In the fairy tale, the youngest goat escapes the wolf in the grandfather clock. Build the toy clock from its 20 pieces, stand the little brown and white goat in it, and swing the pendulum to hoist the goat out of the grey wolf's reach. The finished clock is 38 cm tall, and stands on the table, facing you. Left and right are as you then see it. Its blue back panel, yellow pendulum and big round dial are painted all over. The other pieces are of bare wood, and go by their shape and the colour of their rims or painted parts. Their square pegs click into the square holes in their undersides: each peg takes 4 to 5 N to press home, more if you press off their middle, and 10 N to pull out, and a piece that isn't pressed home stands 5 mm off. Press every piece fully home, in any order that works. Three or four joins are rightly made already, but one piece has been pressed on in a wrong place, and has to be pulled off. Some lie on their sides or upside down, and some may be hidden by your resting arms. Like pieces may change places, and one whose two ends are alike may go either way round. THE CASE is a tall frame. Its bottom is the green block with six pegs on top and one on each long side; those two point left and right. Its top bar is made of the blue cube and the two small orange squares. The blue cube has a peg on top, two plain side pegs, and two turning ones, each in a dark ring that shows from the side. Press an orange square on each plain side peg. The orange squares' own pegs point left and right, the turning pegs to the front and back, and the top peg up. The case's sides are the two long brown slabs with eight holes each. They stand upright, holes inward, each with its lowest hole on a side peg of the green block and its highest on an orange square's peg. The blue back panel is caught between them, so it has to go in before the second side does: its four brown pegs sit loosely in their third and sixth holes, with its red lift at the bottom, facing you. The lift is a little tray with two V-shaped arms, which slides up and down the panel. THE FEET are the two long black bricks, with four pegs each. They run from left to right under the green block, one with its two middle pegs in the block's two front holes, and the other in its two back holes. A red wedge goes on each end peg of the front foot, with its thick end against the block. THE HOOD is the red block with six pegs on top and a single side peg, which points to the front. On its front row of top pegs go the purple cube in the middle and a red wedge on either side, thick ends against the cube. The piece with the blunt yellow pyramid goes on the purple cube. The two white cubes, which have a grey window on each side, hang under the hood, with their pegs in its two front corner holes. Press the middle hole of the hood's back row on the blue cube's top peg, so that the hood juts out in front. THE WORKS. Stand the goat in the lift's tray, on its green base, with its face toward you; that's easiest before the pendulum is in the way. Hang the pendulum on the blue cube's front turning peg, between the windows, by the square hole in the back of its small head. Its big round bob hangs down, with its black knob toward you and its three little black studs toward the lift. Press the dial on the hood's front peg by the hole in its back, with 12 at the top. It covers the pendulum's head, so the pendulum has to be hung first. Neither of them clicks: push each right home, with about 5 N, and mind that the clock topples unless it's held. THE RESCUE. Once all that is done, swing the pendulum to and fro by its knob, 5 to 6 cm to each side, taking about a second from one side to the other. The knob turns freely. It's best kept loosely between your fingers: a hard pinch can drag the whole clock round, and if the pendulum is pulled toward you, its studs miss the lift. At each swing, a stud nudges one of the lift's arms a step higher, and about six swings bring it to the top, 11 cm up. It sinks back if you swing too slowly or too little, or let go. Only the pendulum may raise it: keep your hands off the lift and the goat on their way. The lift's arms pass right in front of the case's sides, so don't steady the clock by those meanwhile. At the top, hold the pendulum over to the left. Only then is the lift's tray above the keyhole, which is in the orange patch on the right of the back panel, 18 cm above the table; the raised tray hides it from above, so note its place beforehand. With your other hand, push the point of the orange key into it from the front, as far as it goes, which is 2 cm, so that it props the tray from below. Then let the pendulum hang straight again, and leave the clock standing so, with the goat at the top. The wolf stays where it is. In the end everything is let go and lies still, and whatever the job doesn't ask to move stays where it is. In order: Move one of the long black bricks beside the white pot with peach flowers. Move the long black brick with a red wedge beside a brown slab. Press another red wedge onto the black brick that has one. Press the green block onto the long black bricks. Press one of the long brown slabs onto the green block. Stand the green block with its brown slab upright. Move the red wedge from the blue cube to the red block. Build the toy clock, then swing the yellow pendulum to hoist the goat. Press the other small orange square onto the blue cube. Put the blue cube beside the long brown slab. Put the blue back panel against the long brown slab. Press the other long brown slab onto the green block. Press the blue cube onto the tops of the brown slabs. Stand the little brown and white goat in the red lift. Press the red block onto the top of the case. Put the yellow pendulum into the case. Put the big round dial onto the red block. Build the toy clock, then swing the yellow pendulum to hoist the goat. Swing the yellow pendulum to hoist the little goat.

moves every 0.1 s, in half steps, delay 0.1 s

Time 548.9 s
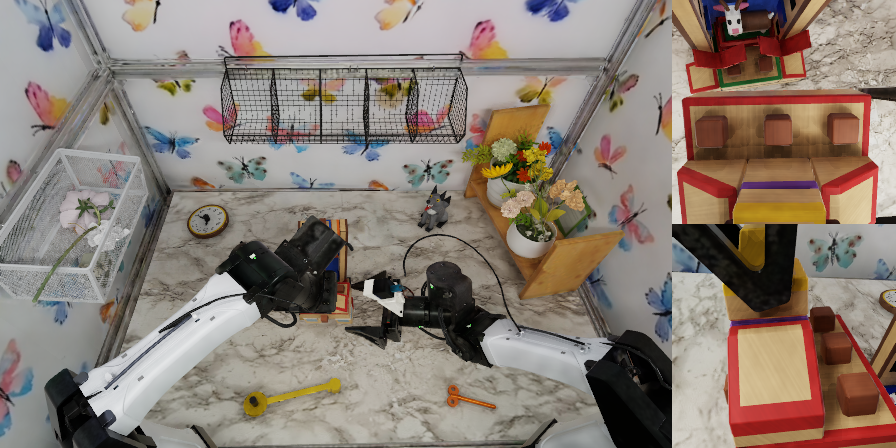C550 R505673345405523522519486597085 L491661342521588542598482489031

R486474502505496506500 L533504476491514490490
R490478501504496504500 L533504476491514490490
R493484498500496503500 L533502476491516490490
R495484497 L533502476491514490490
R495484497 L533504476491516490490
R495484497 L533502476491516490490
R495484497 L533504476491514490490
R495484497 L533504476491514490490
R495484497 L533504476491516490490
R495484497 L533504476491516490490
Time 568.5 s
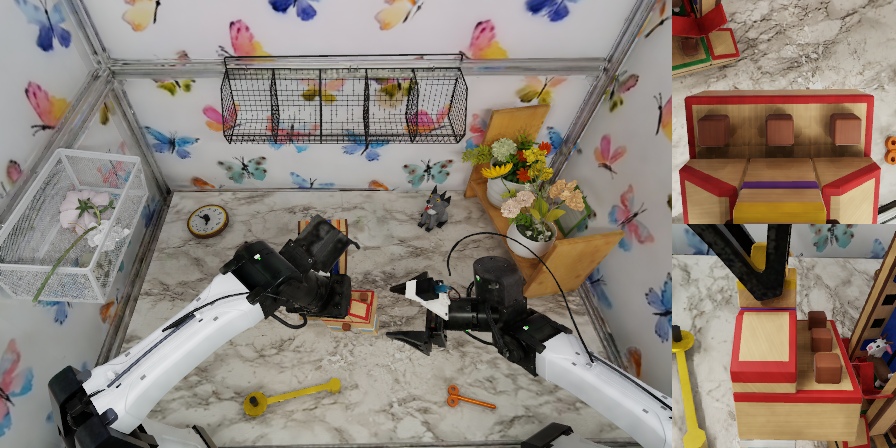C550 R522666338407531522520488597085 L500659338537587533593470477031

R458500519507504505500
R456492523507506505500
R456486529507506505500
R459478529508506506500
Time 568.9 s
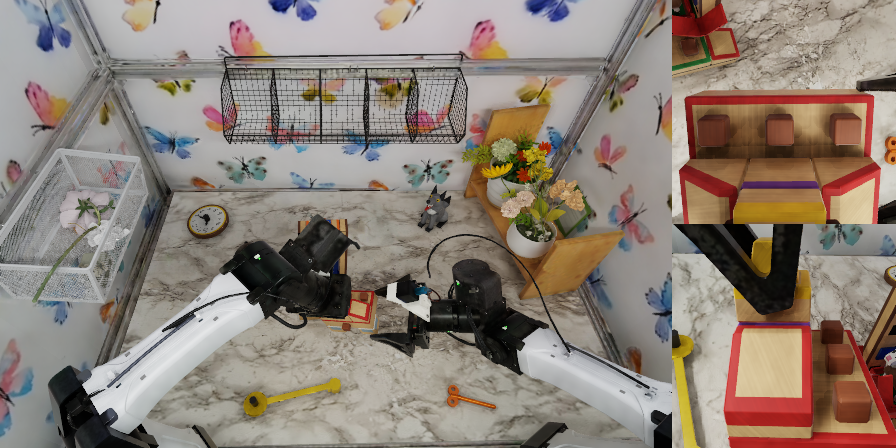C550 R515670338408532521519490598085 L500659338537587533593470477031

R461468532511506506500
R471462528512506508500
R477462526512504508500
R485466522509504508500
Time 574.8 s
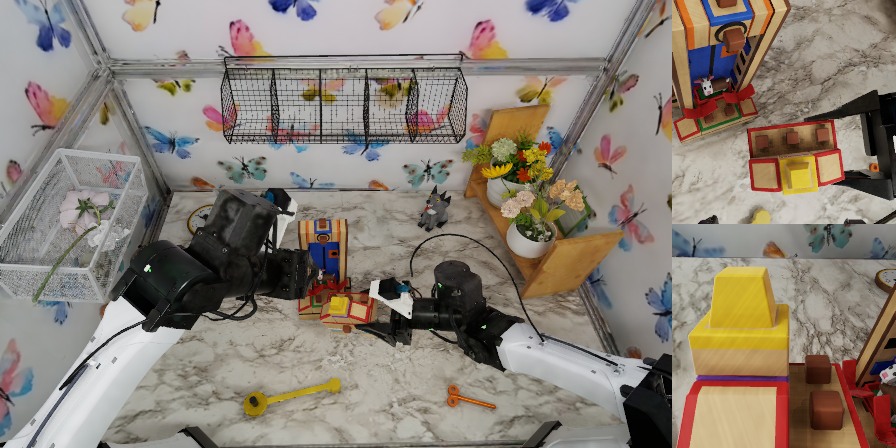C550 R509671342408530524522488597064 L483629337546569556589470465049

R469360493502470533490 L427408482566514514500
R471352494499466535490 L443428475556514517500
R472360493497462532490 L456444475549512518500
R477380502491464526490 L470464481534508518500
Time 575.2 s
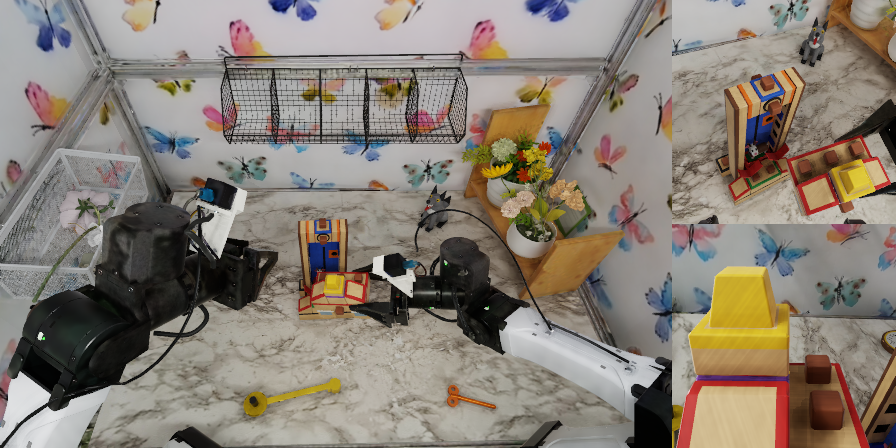C550 R505652343402515514513489599064 L471612333547547575588486454049

R481388512490468522490 L479482492525504516500
R482398534489474518490 L489498502513502512500
R480406553489480515490 L493504507508500509500
R480412580492486512490 L503516513504500507500
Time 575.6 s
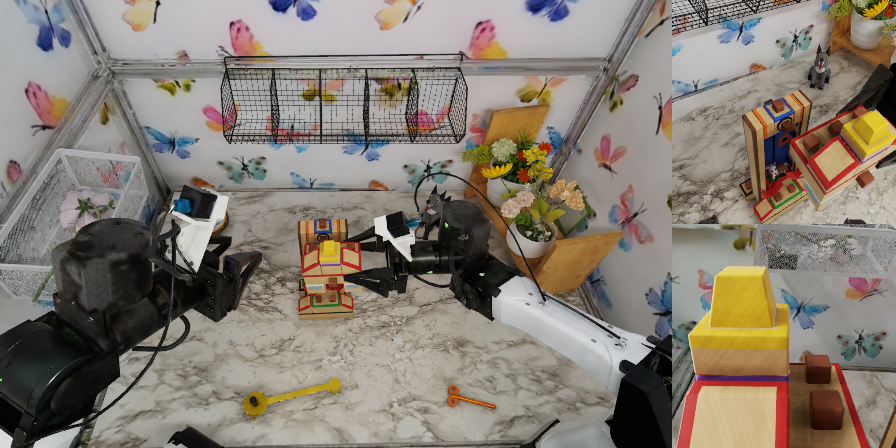C550 R502635348400505502501494600064 L467607330547538579587496450049

R482416597495492512490 L511524522501500507500
R486448587495496510490 L510526520498500507500
R492482569495498507490 L506522516498500507500
R495526534491496502490 L503518513
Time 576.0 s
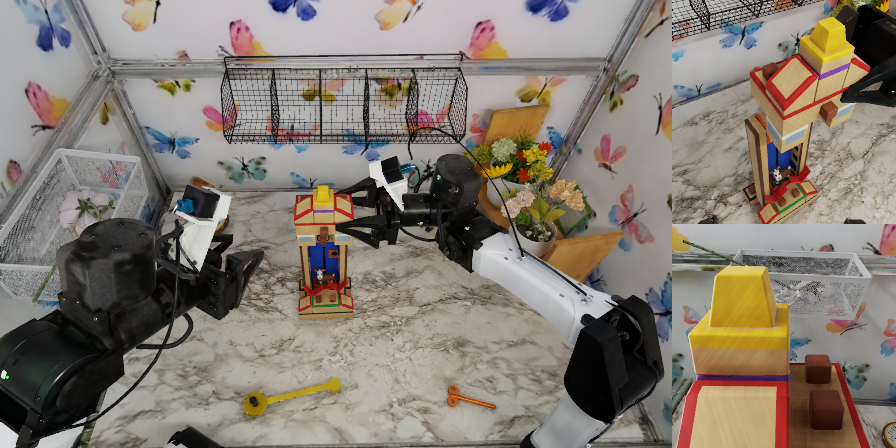C550 R499624364400498500500496600064 L468607331547537580587497450049

R496548514490496498490 L505520512
R498536504494498500490 L505520512497498505500
R500526500 L505520512
R498502507 L503522513
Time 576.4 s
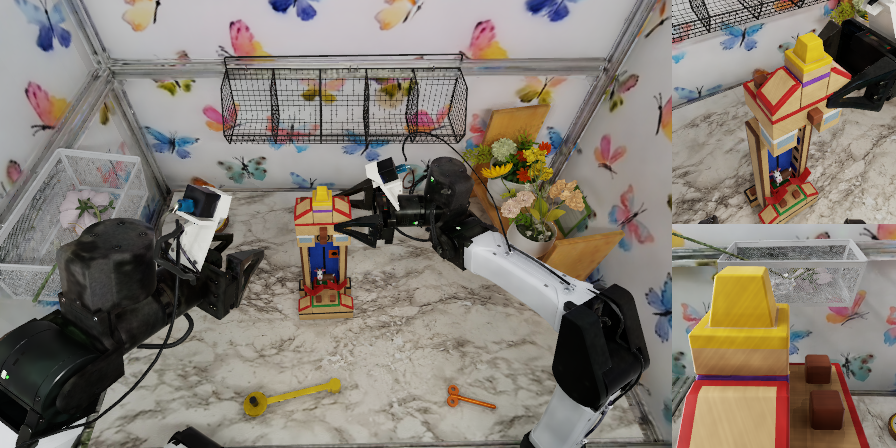C550 R498629366400499499499501600064 L468607331547537580587498450049

R497486511 L501522513
R497486511 L502522511
R497488511 L502522511
R498494507 L502522511
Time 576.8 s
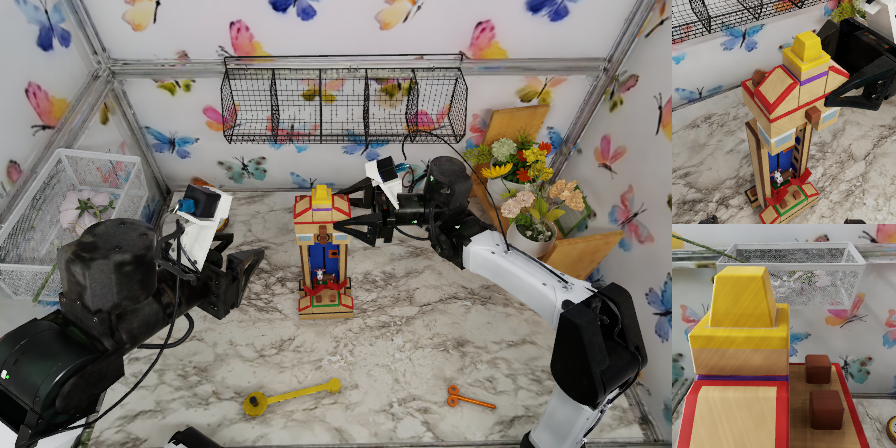C550 R498628367400498499499500600064 L468607331547537580587498450049

R498500507 L502522511
R498500507 L502522511
R500500506 L502522511
R500500506 L502522511
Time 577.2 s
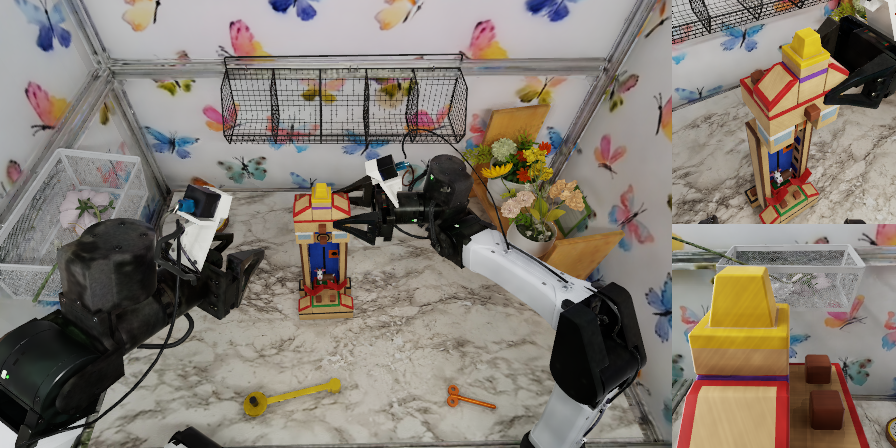C550 R498628367400498499499499600064 L468607331547537580587498450049

L502522511
L502522511
L502522511
L502522511
L502522511
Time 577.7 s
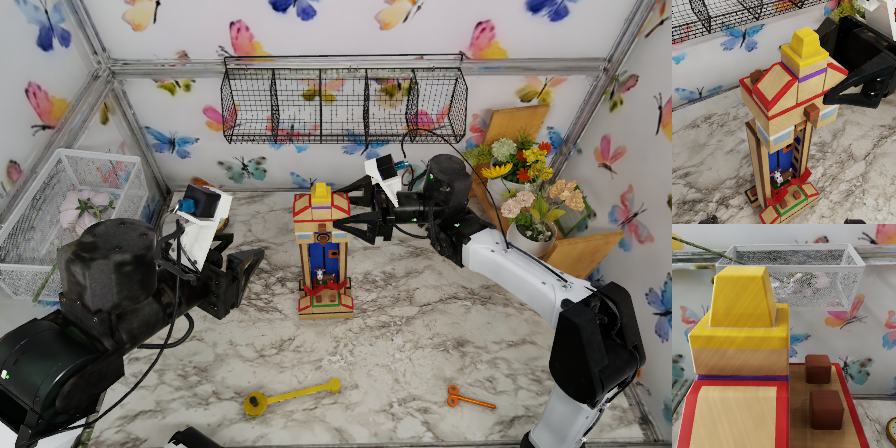C550 R498628367400498498498500600064 L468607331547537580587498450049

L502522511
L502520511
L501512507
L501506504
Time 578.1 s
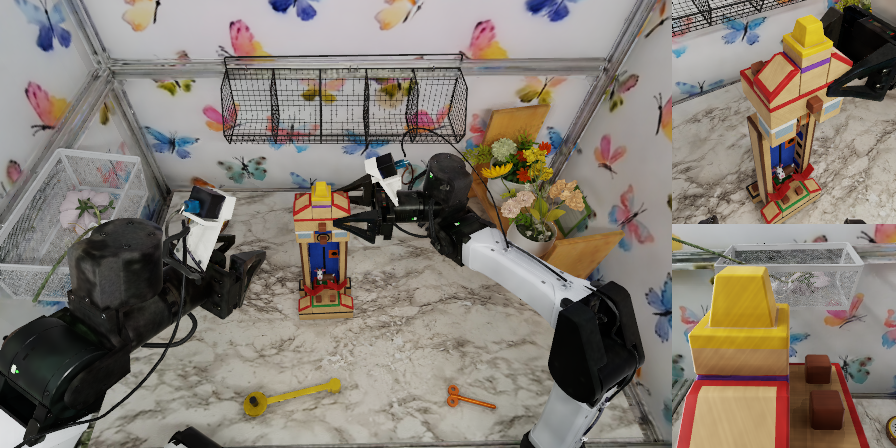C550 R498628368400498499499501600064 L468609332546539580587499451049

hold
hold
hold
hold
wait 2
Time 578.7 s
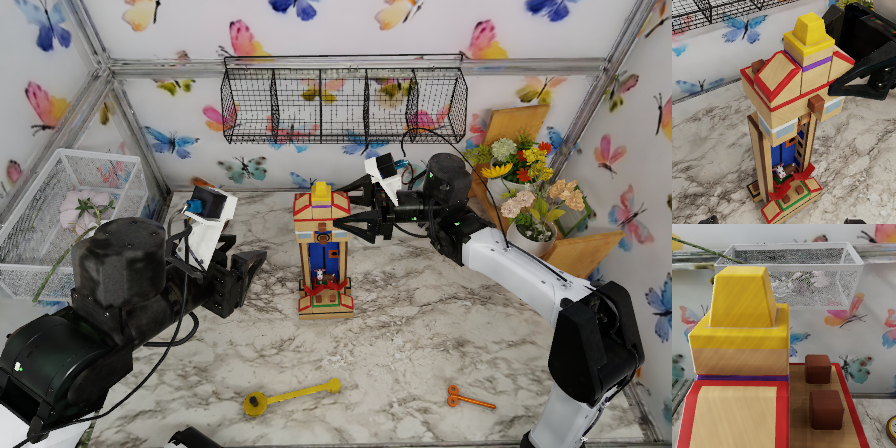C550 R498628368400498498498501600064 L468610332546539580587499451049

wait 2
R500502500
R500504503501498499490
R500510503
R500516503
R500520500
R499524499
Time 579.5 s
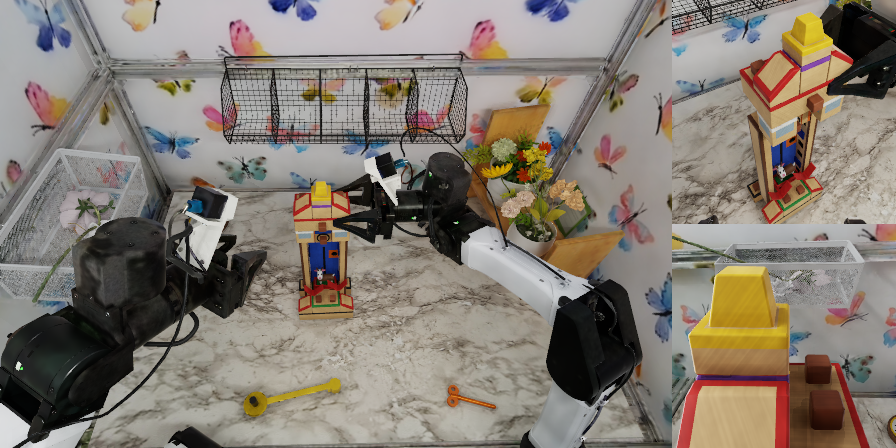C550 R498629368400499498498501600064 L468610332546539580587499451049

R499528499
R499534499
R499536499
R499536499
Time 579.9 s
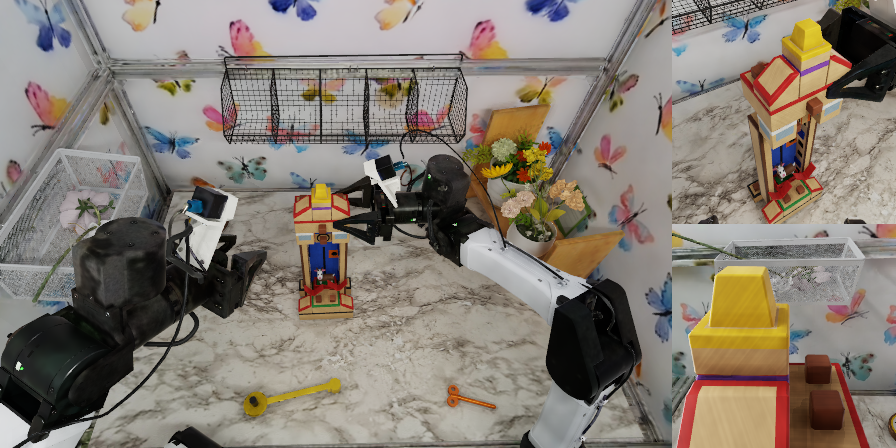C550 R497630368400499498498502600064 L468610332546539580587499451049

R499528499
R500522497
R500516497
R500514497
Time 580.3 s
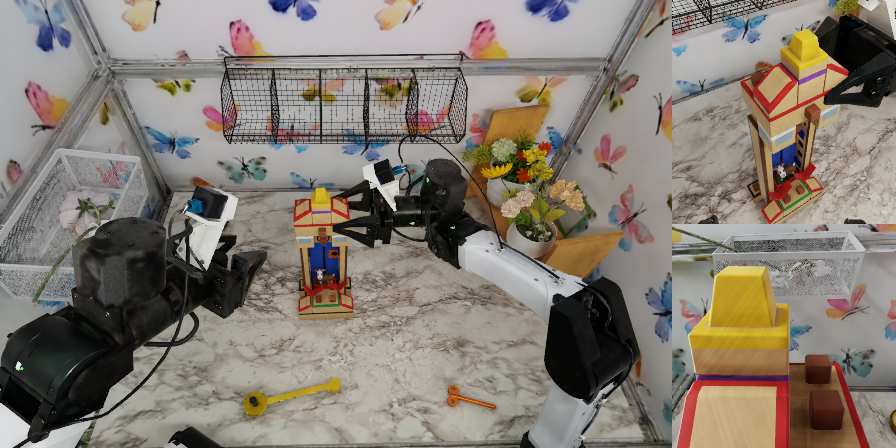C550 R497632369400499498498502600064 L468610332546539580587499451049

R500514497
R500516497
R500516497
R500516497
R500516497
R500516497
R500512497
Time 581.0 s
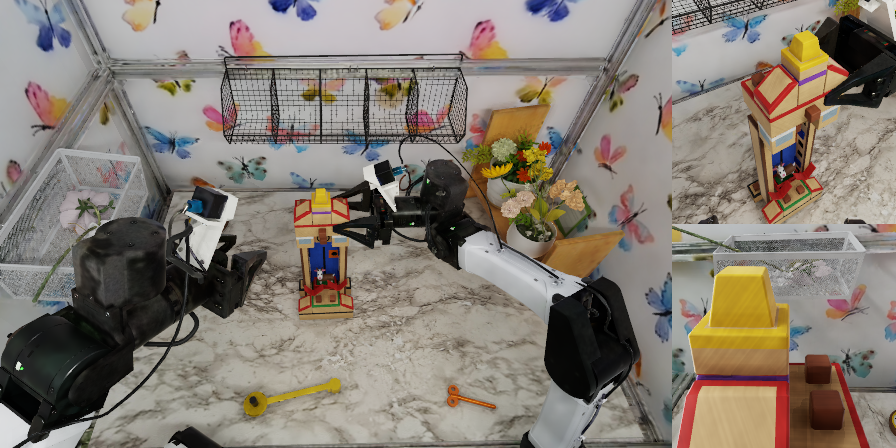C550 R497633369400499498498501600064 L468610332546539580587499451049

R500506497
hold
hold
hold
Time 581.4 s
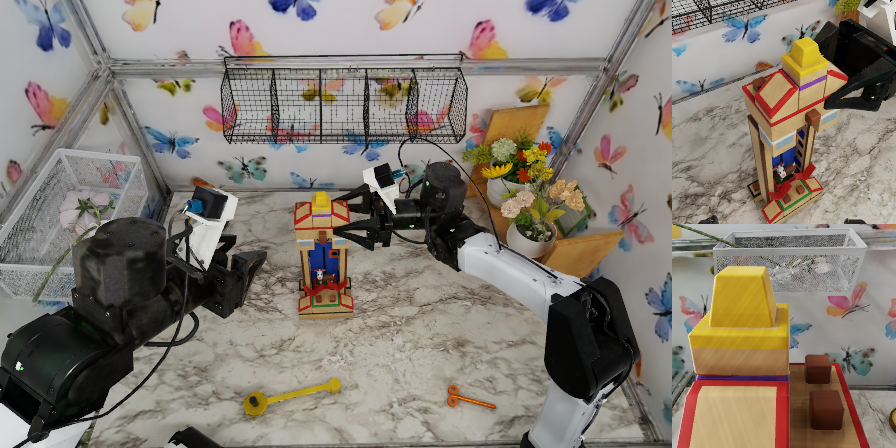C550 R497634368400499498498501600064 L468610332546539580587499451049

R500504500
R500506503
R500508503
R500510506
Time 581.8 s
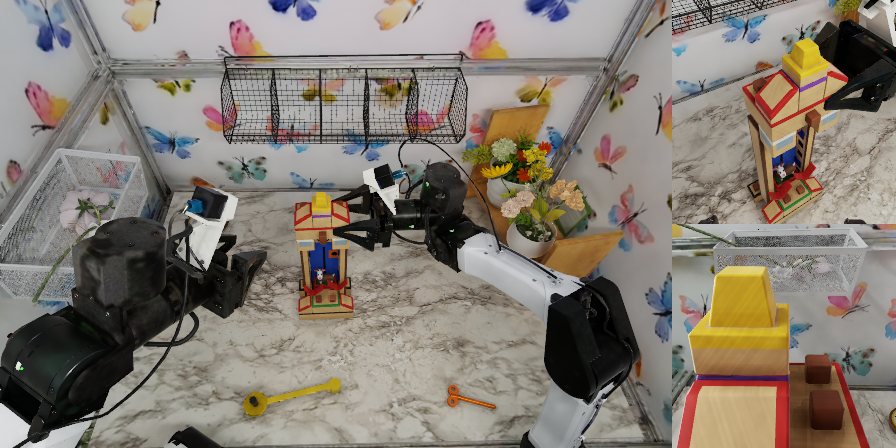C550 R497634368400499498498500600064 L468610332546539580587499451049

R500508506
R501506504
hold
hold
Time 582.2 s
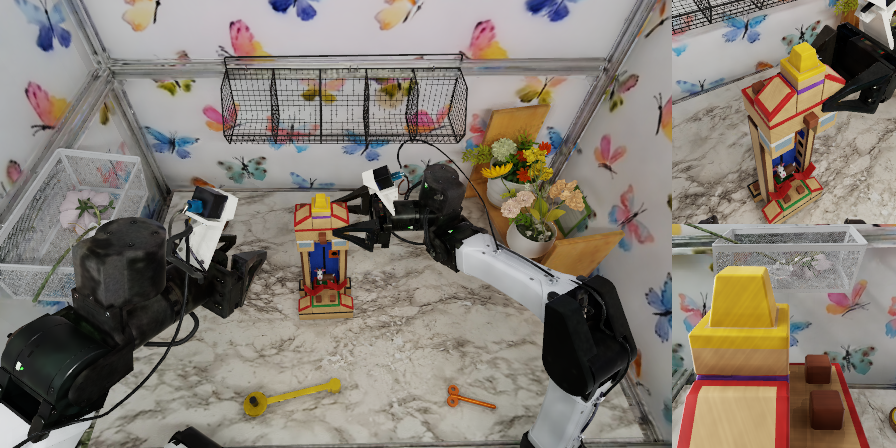C550 R497636369400499497497501600064 L468610332546539580587499451049

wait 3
R500502500
R500504500
R500504500
R500504500
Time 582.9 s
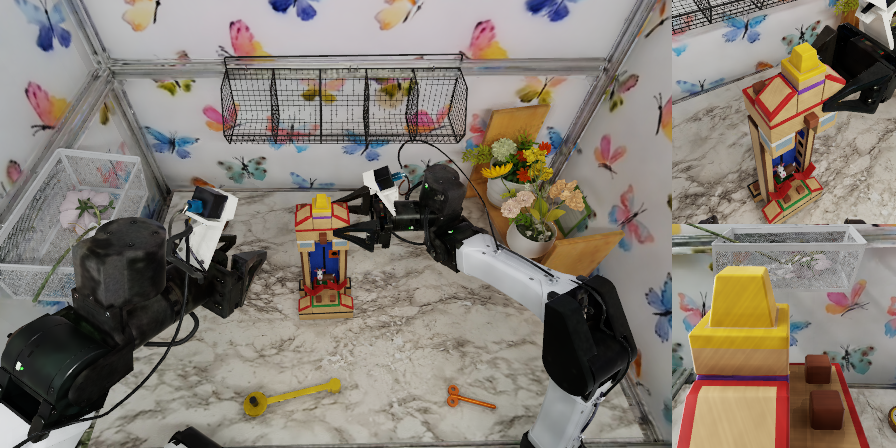C550 R498636369400499498498500600064 L468610332546539580587499451049

hold
R500504500
R500504500
R500506500
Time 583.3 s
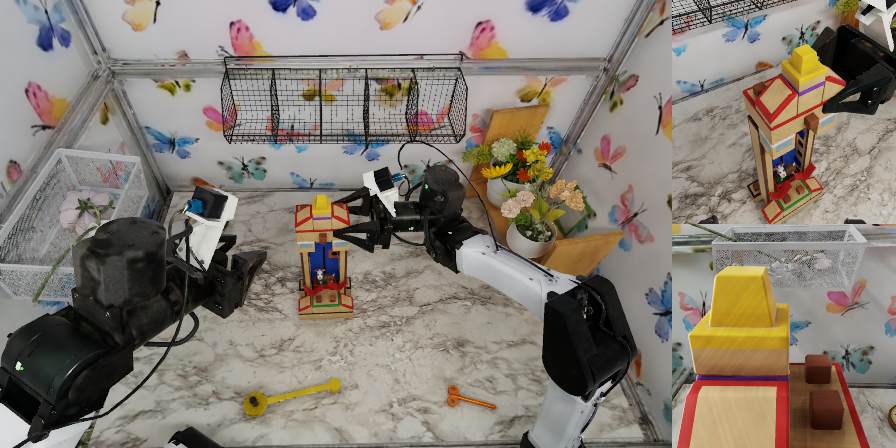C550 R498636369400499498498500600064 L468610332546539580587499451049

R499506501
R499506501
R499508501
R500508500
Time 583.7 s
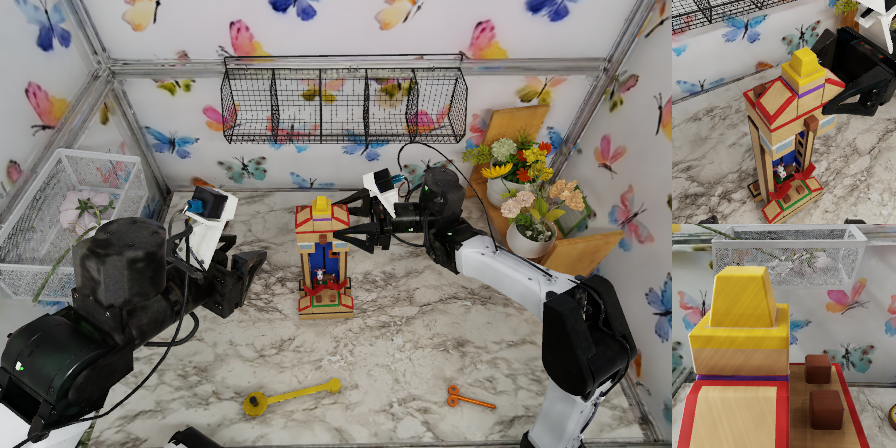C550 R498637369400499498498500600064 L468610332546539580587499451049

R500506500
R499504501
hold
hold
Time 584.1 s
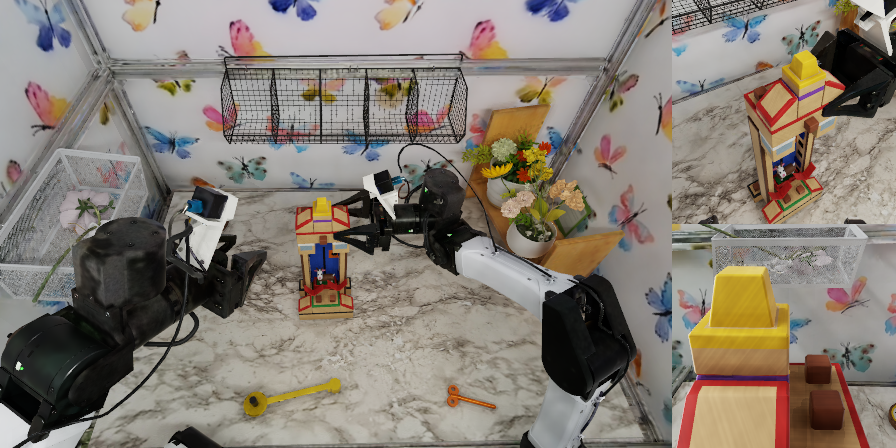C550 R498638369400499498498500600064 L468610332546539580587499451049

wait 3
R499526501492500497490
R498554504482500492490
R497578505472500487490
R497602508460500482490
R497622508453500477490
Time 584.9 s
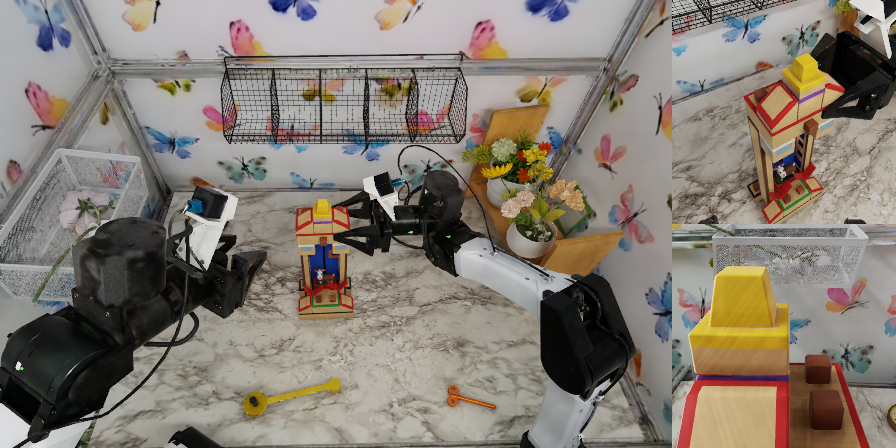C550 R498639369400499497497499600064 L468610332546539580587499451049

R497636505446500476490
R496634504446500476490
R496632504448500474490
R497632505448500474490
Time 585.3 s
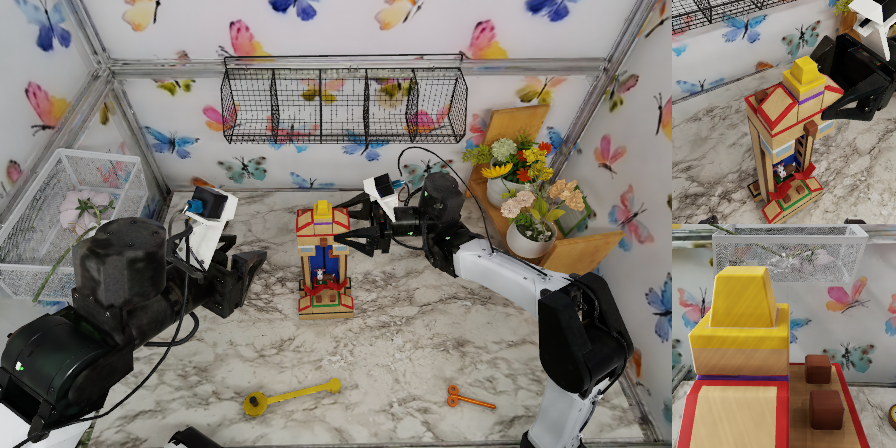C550 R498640369400498497497499600064 L468610332546539580587499451049

R497632505448500474490
R496594504461500481490
R496558504475500487490
R497524503488500492490
R500492500499500499490
R499494499
R499496499
hold
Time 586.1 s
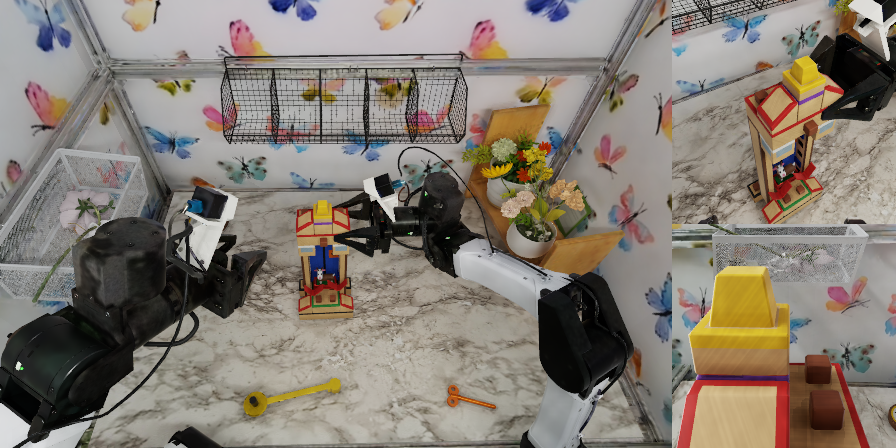C550 R498640369400498497497499600064 L468610332546539580587499451049

R500496500
hold
hold
hold
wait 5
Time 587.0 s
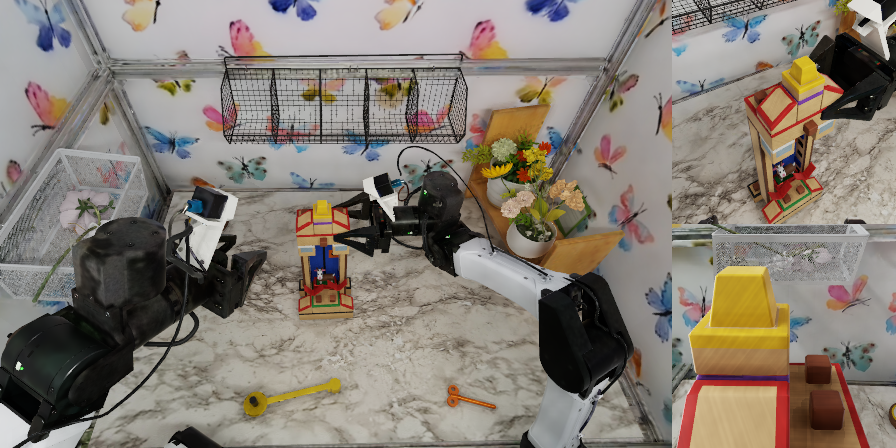C550 R498640369400499497497500600064 L468610332546539580587499451049

hold
hold
R500498500500502500523 L516538509494506508484
R500498500500502500523 L532576517486512518484
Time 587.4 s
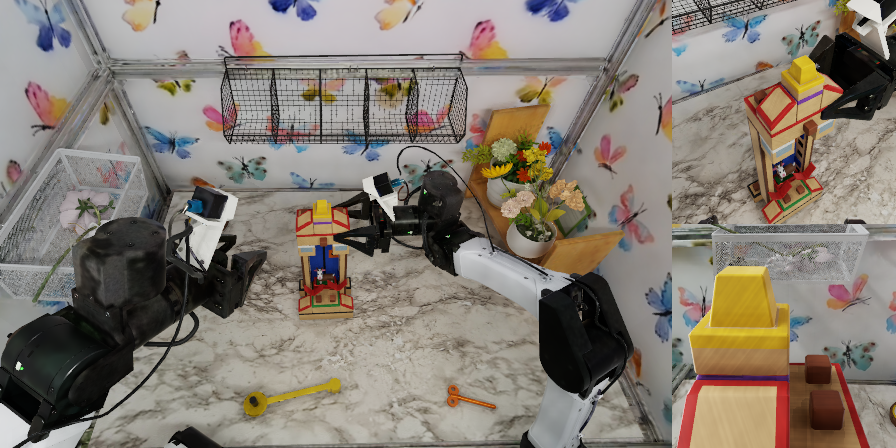C550 R498640369400499497497500600066 L468610332546540580587499451046

R500496500500500500518 L551618521476522530491
R500496497 L561634521472528538500
R500496497 L564640515469532544500
L563644505468536545500
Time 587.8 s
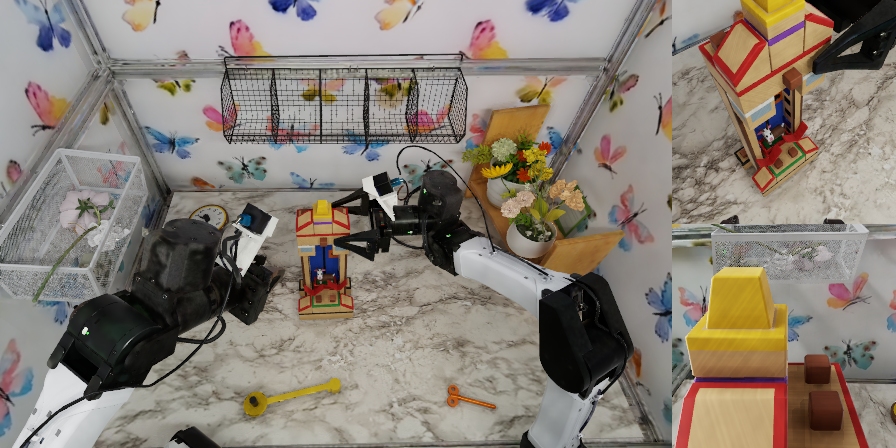C550 R498640369400499497497501600085 L476629336546557568581504442034

R512504495 L553642490468536545500
R526512493501498501500 L544642477467538548500
R545524500496504498500 L532642461467540548500
R562534506490508495500 L524644452466542549500
